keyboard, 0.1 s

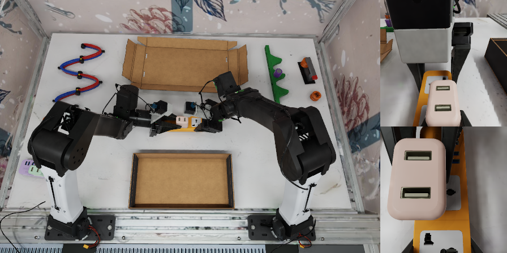R 45 824 354, -62 79 0, 0 1 100, 48. L -23 794 343, 97 25 0, 0 0 -100, 26. Camera 847, 2 92 38, 100 -2 0

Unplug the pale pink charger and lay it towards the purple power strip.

R> x43 L> l1 x26
